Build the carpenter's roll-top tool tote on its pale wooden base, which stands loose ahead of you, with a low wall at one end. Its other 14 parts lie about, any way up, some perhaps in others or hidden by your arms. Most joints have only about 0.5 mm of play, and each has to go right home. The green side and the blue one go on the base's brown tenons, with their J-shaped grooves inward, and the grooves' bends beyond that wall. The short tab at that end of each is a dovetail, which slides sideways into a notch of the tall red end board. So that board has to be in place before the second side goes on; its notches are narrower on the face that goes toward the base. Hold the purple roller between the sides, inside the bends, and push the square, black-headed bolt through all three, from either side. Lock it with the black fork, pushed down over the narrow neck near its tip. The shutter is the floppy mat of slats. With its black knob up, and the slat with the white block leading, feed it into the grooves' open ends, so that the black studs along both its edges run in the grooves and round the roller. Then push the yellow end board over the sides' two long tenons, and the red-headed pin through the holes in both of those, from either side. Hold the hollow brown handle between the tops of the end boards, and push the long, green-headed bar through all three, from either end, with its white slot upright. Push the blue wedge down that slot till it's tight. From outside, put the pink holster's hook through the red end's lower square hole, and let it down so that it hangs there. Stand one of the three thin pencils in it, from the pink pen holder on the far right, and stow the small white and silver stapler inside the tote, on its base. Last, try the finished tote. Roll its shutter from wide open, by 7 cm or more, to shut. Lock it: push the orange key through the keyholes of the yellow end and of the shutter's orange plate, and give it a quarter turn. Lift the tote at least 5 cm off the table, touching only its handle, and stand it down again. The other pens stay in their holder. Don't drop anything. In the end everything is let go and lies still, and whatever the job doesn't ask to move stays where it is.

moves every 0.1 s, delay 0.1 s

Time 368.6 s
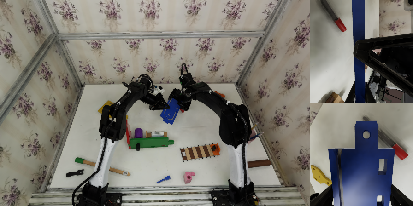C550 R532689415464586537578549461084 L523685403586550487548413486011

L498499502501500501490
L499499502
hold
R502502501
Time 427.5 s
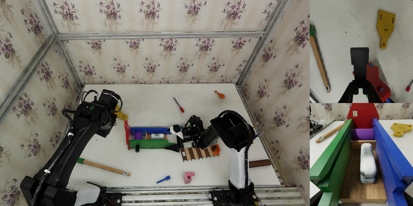C550 R515708365403525498498502600094 L450658358480589541544471585023

R490499504502503500500 L522485531513509511490
R495499504502503500500 L525484533514511512490
R496499504502503500500 L521487530512510510490
R497499503 L523489531514511511490
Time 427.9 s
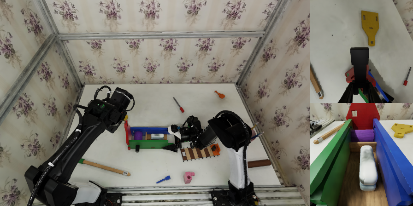C550 R513708365403525498498501600094 L459654363480583551557468575023

R497499502 L525489531515513512490
R497499502 L533492532517516514490
L535496533517517514490
R500500500500501500485 L533502531517517515490
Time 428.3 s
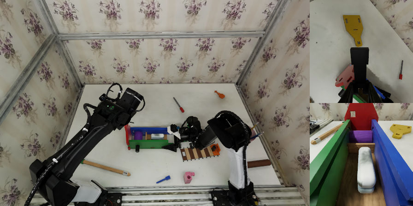C550 R512707366403525500500500600094 L469652369482575564572465560023

R500501499500500500485 L533504529518517515490
R501501499500500500491 L533506526518517515490
R501501499500500500492 L534506525519517514490
R501501499500500500492 L533508523520517513490
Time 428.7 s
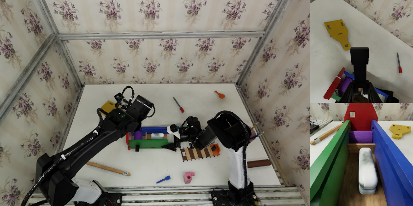C550 R512707366403525500500500600088 L479657373487565575587471540023

L533509521520517512490
L532510518520517511490
L532508516521517510490
L531510513521516509490
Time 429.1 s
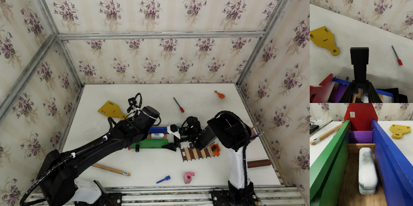C550 R512707366403525501501500600088 L486664374494556583595478521023

L530511511520515508490
L530512510519515507490
L529511509518514506490
L522503508516510503490
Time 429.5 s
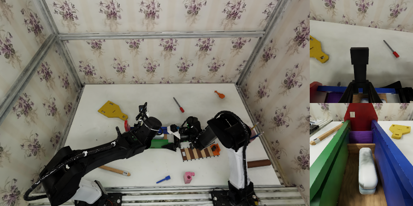C550 R512707366403525501501500600088 L494673375504546589599488501023

L521500507514509501490
L519498507513508500490
L519502505512507500490
L516505503510507501490
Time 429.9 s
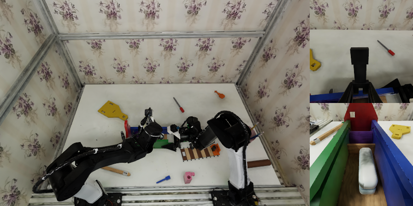C550 R512707366403525501501500600088 L500677375511537592599494490023

L515502503509506500490
L513499504508505499490
L513498504507504499490
L512500503506504499490
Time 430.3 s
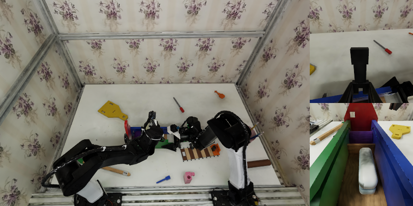C550 R512707366403525501501500600088 L503679376515534593599496486023

L512502503506505500490
L511502503506504499490
L508501502505503499490
L506500501504502498490
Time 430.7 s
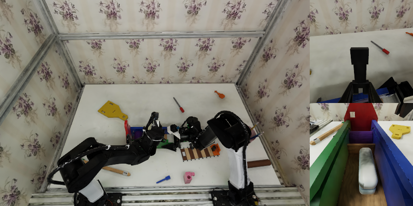C550 R512707366403525501501500600088 L505680376517532593598499483023

L504498501504502498490
L503499501504502498490
L503499501503502498490
L502500501503501498490
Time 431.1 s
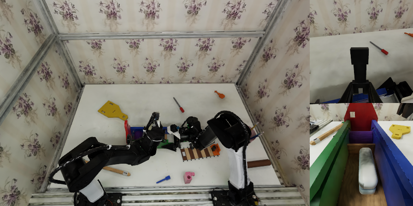C550 R512707366403525501501500600088 L506680376518531593598499481023

L502499501503501498490
L502498501502500498490
L501496501
L501496501
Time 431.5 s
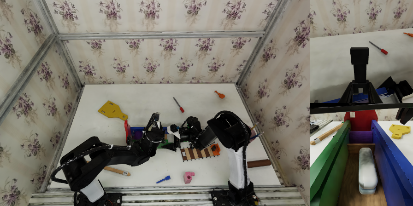C550 R512707366403525501501500600088 L506680376519529594598498481023

L501497501
L501498501
hold
hold
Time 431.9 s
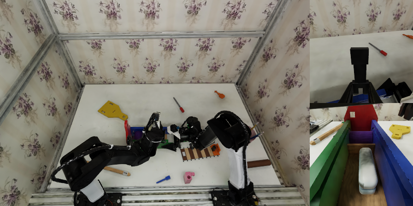C550 R512707366403525501501500600088 L507680376519528594598498481023

R500501499500500499514 L500499500
R500501499500500499507 L500499500500500501490
R500500500499500500506
R499497503
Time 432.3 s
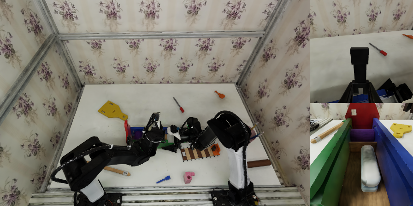C550 R513708365403526500500499600094 L507680376519528594598498481023

R507495504
R514494504
R520492502
R524489502
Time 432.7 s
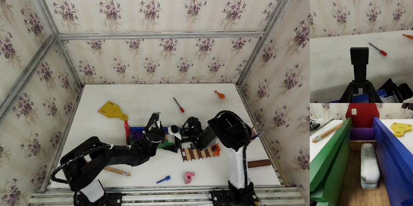C550 R516709365404526500500502600094 L507680376519528594598498480023

R523484501
R522482501
R521482500503499501500
R522483500503499501500
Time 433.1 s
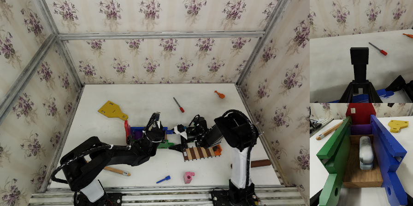C550 R523708365404526500501503600094 L507680376519529594598499480023

R522484499503499501500
R523484499
R515486498
R508488498
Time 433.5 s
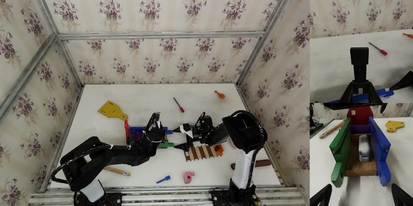C550 R530706366404526501502502600094 L507680376519529594598499480023

R506488498502499501460
R509487500502499501460
R511486503502500501460
R513485506502500501467
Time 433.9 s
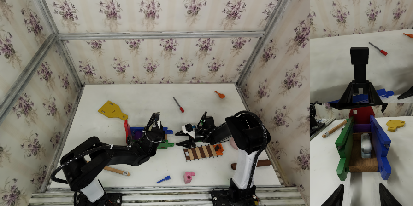C550 R532706365404527500501503600051 L507680376519529594598499480023

R511485509502500500476
R510483512502500500492
R509480515502500499500
R508478517501500498500
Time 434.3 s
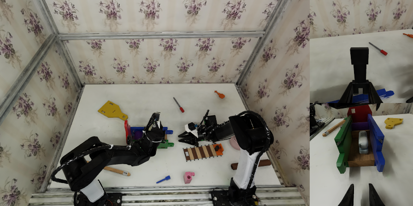C550 R536705366404529500502505600023 L507680376519529594598499480024

R506473522499500497500
R505469525497501495500
R500463527495502493500
R497461526493502491500
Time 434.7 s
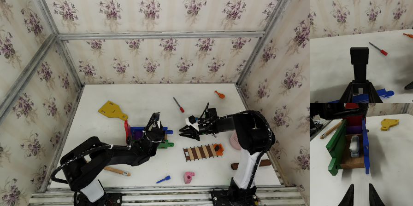C550 R537700373405531499502507600023 L507680376519529594598499480024

R496467519493502491500
R494465516493503490500
R491464513492503489500
R489462513492503489500
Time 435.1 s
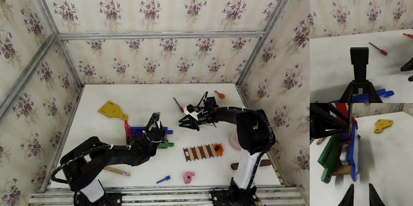C550 R535690382408538498504513599023 L507680376519529594598499480024

R487456514493504489500
R487456511491505488500
R488461507491505488500
R487460503491505488500
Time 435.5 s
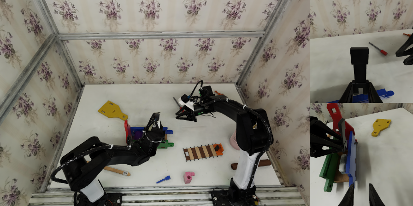C550 R531679387411545498506516599023 L507680376519529594598499480024

R487461500490505487500
R490469499491505488500
R487469496490505487500
R487475493489506486500
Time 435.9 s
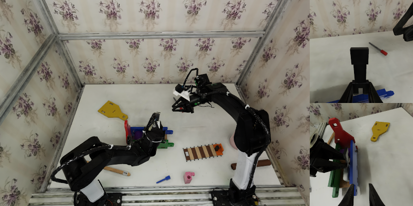C550 R525664388415553497509519598023 L507680376519529594598499480024

R489480493489506487500
R489484488491506487500
R491490487491506488500
R491492487492506488500
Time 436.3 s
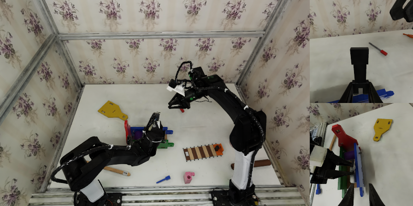C550 R520658386420560495512524596023 L507680376519529594598499480024

R493494491494505491500
R494498495496505493500
R496501497498505494500
R495502499499504495500
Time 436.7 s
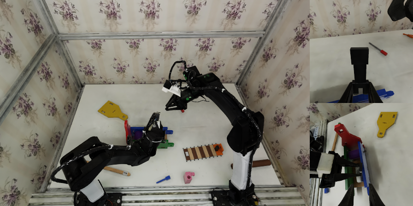C550 R517658382425565493515528595023 L507680376519529594598499480024

R494503499500503496500
R494503500500503497500
R494504500500503497500
R494504501500503497500
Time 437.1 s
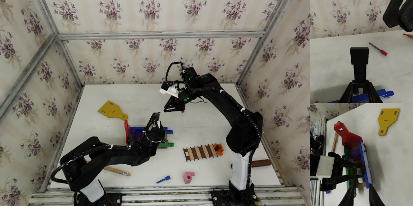C550 R515659380427568492517529594023 L507680376519529594598499480024

R496502502501503498500
R498501503501503498500
R500501504501503499500
R500499504502503499500
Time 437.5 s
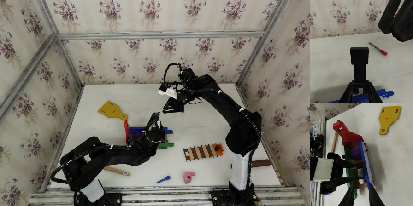C550 R514660380427568492517530594023 L507680376519529594598499480024

R500499504502503499500
R500497504502503499500
R500495503
R500495502
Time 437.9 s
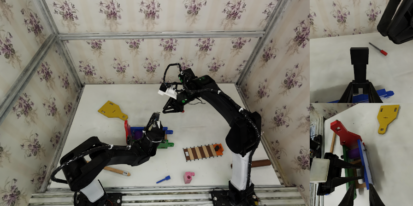C550 R514661381428569493519530594023 L507680376519529594598499480024

R499495500
R499495500
R500494499
R500494499
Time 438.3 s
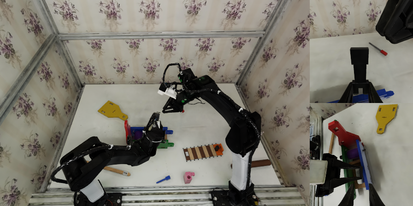C550 R514661381428569494520529593023 L507680376519529594598499480024

R501495499
R501495499
R495498499502499501500
R489503499502498502500
R486508499
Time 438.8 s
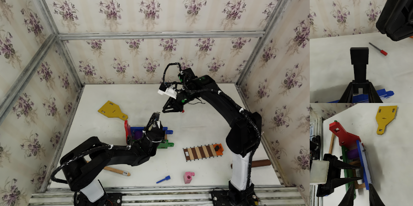C550 R513660381428569495519527594023 L507680376519529594598499480024

R486512499
R490512500
R492512502
R493513502
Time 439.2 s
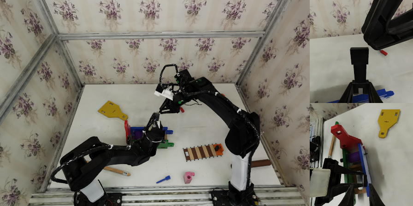C550 R509661380427568495518526595023 L507680376519529594598499480024

R493515502
R494515501
R494516501
R493517501
